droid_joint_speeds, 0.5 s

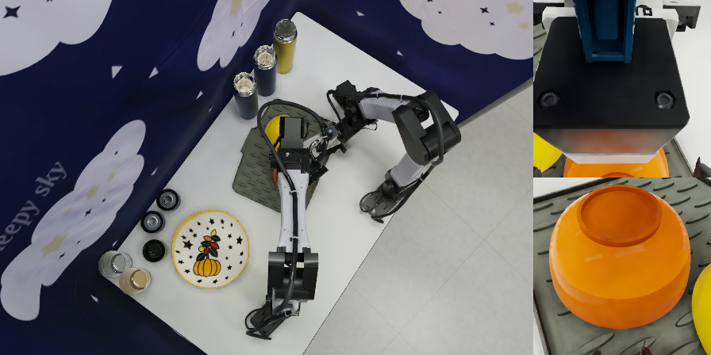R joints -14 99 39 -41 -57 -102, 231 -142 29, 11 84 -53, 99 -12 1, 20. L joints -47 106 85 -55 20 47, 235 -100 114, -8 -41 -91, -99 12 4, 86. Camera 148 144 1180, 12 -11 -99, -70 -71 0

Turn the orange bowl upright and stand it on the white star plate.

[0.04, -0.05, -0.01, 0.06, 0.08, 0.06, 0.78, 0.55, -0.30, -0.78, 0.59, 0.74, 0.43, 0.05]
